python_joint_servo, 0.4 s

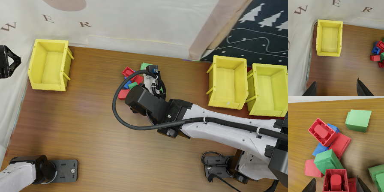R joints 60 95 49 -11 21 55, 243 -4 63, 57 28 -78, 7 -95 -29, 54. L joints 2 73 93 -84 6 2, 257 305 305, 46 -8 -89, -2 -100 7, 55. Camera 49 -2 728, 27 -2 -96, -2 -100 1
right.servo_j([1.049, 1.652, 0.854, -0.186, 0.371, 0.963])
right.gripper.move(0.054)
left.servo_j([0.036, 1.267, 1.630, -1.468, 0.105, 0.030])
left.gripper.move(0.055)

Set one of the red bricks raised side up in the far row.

right.servo_j([1.052, 1.669, 0.846, -0.163, 0.373, 0.966])
right.gripper.move(0.043)
left.servo_j([-0.097, 1.137, 1.436, -1.356, 0.291, -0.311])
left.gripper.move(0.054)
